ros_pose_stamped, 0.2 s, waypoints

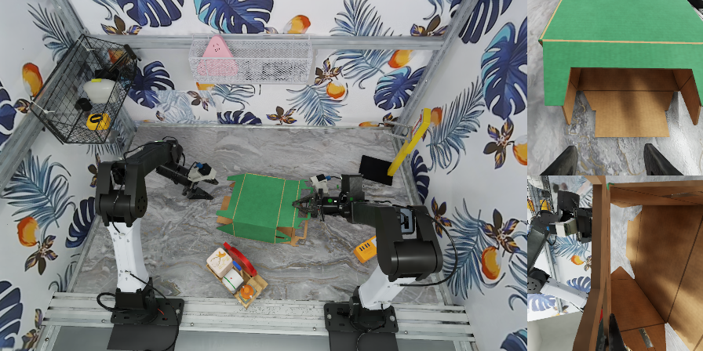R 307 -125 116, 14 96 -25, -4 -24 -97, 3. L 379 159 75, -13 -81 -57, -99 14 2, 59. Camera -116 -43 903, 56 3 -83, 3 -100 -1
right_pose: {position: {x: 0.3067, y: -0.1246, z: 0.1156}, orientation: {x: -0.788, y: 0.059, z: -0.043, w: 0.612}}
right_gripper: {position: 0.0025}
left_pose: {position: {x: 0.3794, y: 0.1589, z: 0.0750}, orientation: {x: 0.584, y: -0.668, z: 0.297, w: 0.354}}
left_gripper: {position: 0.0591}

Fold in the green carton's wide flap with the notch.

right_pose: {position: {x: 0.2912, y: -0.1223, z: 0.1069}, orientation: {x: -0.794, y: 0.075, z: -0.024, w: 0.603}}
right_gripper: {position: 0.0000}
left_gripper: {position: 0.0601}
